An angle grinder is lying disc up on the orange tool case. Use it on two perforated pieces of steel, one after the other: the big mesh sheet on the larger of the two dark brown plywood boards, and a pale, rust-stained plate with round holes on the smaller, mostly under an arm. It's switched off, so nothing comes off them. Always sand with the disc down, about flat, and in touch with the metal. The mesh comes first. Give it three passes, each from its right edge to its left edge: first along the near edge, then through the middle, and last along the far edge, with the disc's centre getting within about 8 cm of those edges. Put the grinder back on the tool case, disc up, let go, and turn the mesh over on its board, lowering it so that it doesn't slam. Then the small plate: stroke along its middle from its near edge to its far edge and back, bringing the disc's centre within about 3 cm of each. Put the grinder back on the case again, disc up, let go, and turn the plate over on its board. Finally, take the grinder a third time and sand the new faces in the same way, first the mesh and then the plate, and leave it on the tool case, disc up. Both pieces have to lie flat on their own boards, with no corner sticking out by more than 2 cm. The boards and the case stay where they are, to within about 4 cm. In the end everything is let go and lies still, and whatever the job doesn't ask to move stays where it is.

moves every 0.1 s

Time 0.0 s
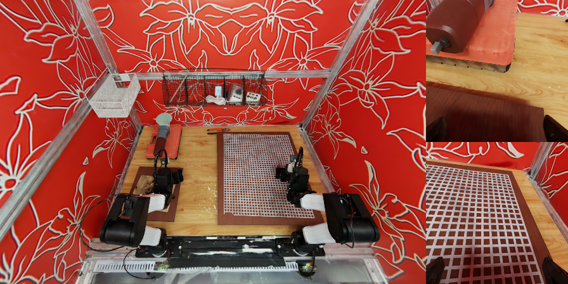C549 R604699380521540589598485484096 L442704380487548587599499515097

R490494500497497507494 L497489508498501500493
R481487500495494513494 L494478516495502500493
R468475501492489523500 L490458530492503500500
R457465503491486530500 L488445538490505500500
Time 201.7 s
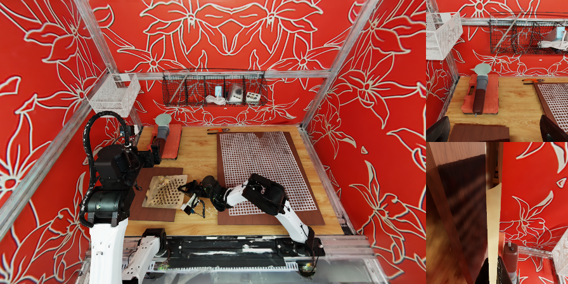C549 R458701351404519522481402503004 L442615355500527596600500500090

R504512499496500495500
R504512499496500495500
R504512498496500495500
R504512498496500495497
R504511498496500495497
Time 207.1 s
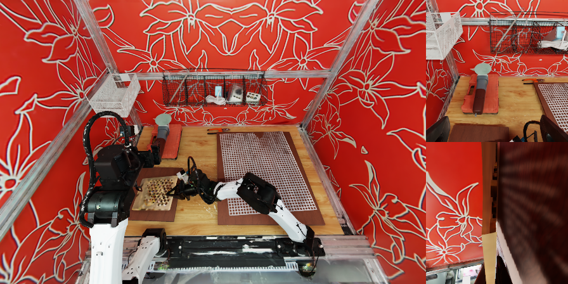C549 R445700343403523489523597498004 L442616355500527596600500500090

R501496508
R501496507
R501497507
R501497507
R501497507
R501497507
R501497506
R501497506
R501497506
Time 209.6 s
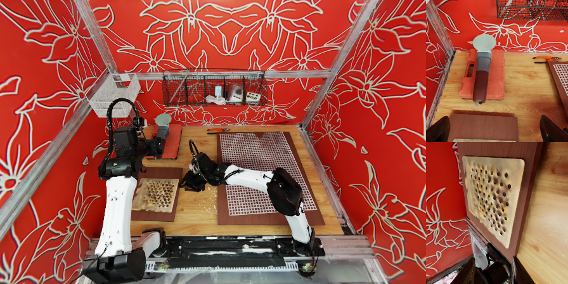C549 R468688347421561494561579496034 L435640378499555584600499501090

R570472531509509516500 L488541563488504501500
R568478534510510519500 L487536564488504501500
R565474534510510521500 L486534567489504501500
R563465535512510523500 L485536566488503501500
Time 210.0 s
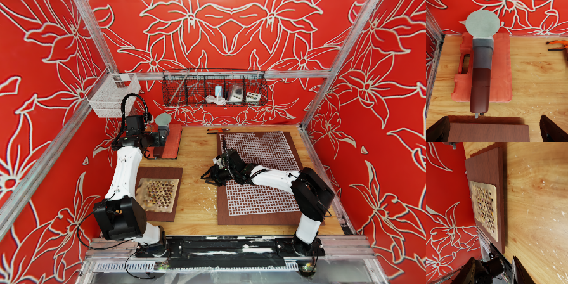C549 R493686356414550506549586488034 L431657398501570572600499499090

R562461534513511524500 L485541564487503501500
R563460533514511525500 L485545561485503501500
R563462531514510524500 L485548557483503501500
R564462531514510524500 L486544546483502501500
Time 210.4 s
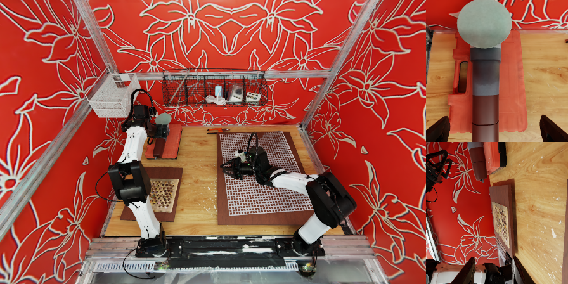C549 R515680368407530522527595485034 L426671421502579561600500497090

R565461530514510523500 L488540535484502500500
R557462524514509521500 L492527514488501500500
R549464519514507518500 L495515500491501500500
R528471509513503512500 L498509491493500500500
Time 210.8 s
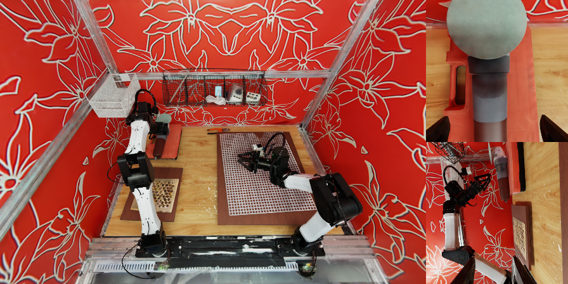C549 R534672377407509535505599489034 L425679428503584553600499496090

R513482503510501507500 L498504495496500500500
R503493499507500502500 L498505497497500500500
R502499499505501500500 L498505498
R501503500504502499500 L498505499
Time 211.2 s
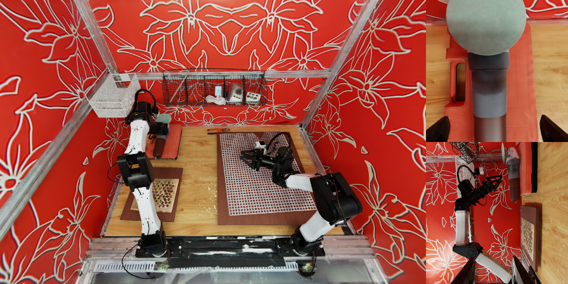C549 R535668377406503534500600493034 L424678427503585552600499495090

R502504501504502499500 L498505500
R502503502504502499500 L499505500
R502502503503502499500 L499503500
R501501502502502499500
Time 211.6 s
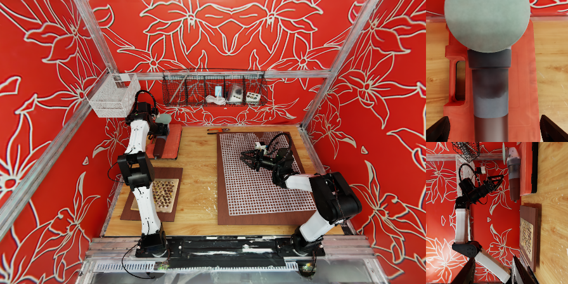C549 R535669377406502534500600495034 L424680427503586550600499496090

R501501502
R501501502
hold
hold
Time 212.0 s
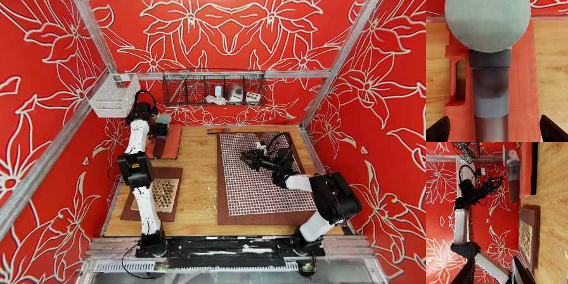C549 R535669377407502536501600496034 L424680427503586550600499496090

hold
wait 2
L500509508
L500520515
L499531523
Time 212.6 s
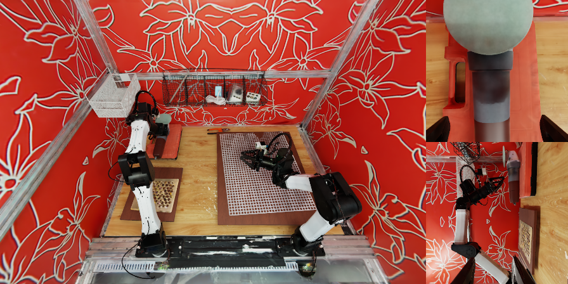C549 R535669377407502536501600496034 L424683429503586550600499496090

L499538527
L500534526
L501526524
L502517521503499501500
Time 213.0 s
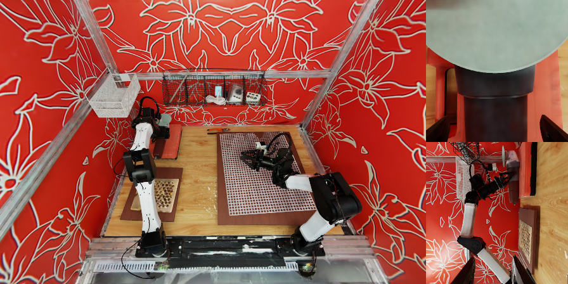C549 R535669377407502536501600496034 L422695434503588548600499496090

L502512520504499501500
L502507514503499500500
L504505509
L505501506
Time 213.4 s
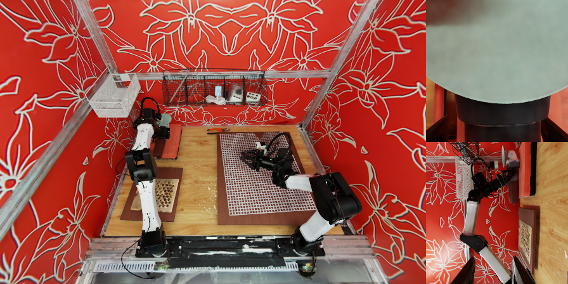C549 R535669377407503536501600496034 L422698437502587549600500496090

L505500505
L505500505
L505501505
L505501504
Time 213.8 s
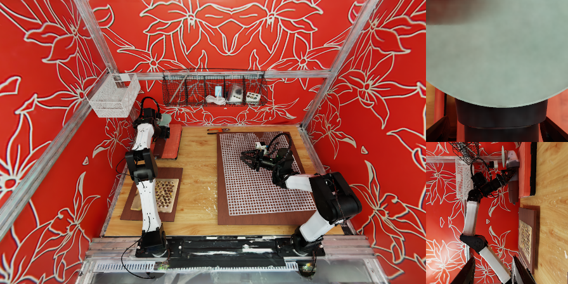C549 R535669377407503536501600496034 L422697438502586550600500496090

L504501503
L502501501
hold
hold
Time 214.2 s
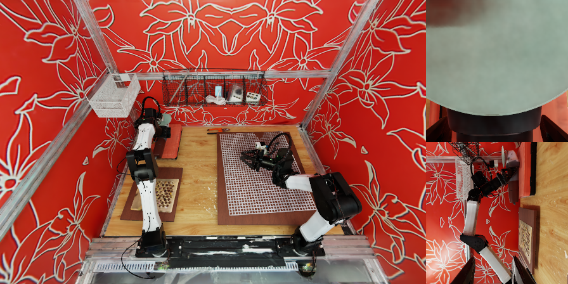C549 R535669377407503536501600495034 L423698439503586551600499496090

hold
L500497501501500500460
L502494503502501500460
L502494503502501500460
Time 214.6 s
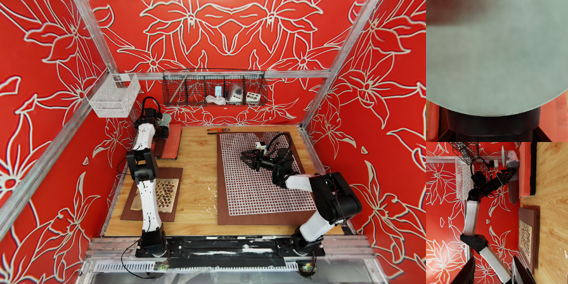C549 R535669377407503536501600495034 L423698439503586551600499497058

L501494503502501500460
L501480511508501500460
L500466518514501501460
L500450525519501501490
L500434532525502502490
L500435531525502502490
L500422532527502502490
L500423531527502502490
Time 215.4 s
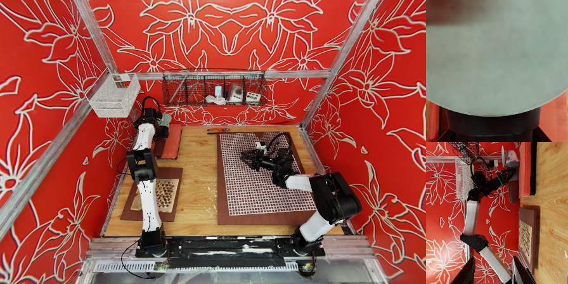C549 R535669377407503536501600495034 L423698439503586551600499497058

L500423531527502502490
L500423530526502502490
L500423530526502502490
L500423530527502502490
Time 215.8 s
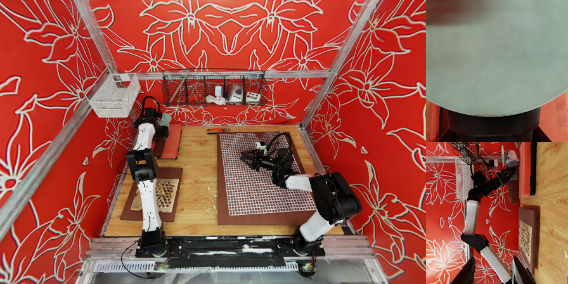C549 R535669377407503536501600495034 L423698439503586551600499497058

L500423530527502502490
L500425529526502502490
L500425529526502502490
L500429528525502502490
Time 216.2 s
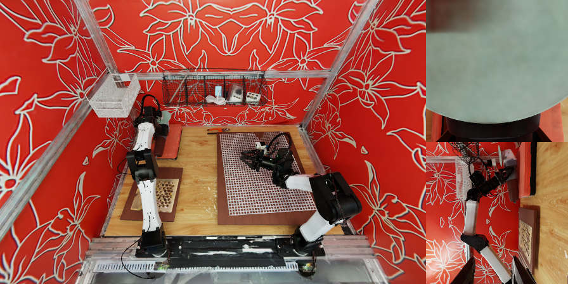C549 R535669377407503536501600495034 L423694441504584554600499496058

L499424524525501503490
L498428512520500503490
L498431501515500503490
L499444489507500502490
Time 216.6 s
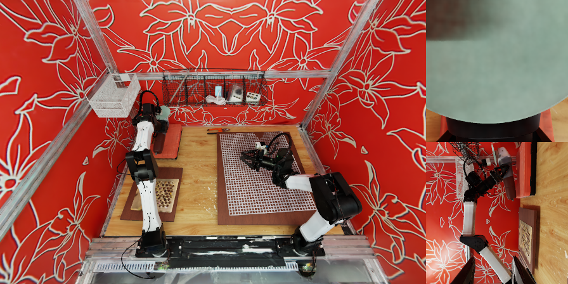C549 R536669377407503536501600496034 L423688444504580560600499495058

L499457481502499501490
L499469478499499501490
L498480478497499501490
L497488481497499501490
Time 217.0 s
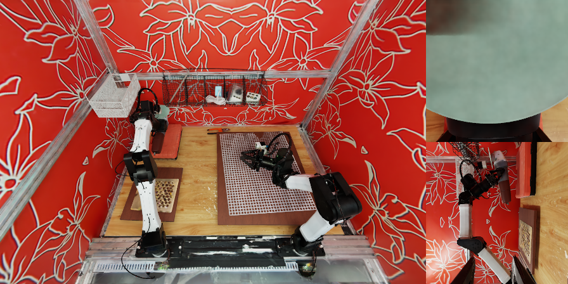C549 R536669377407503536501600496034 L424683438504583556600498495058

L497493484497499501490
L497496485497499501490
L497495486497499502490
L497494487498499502490
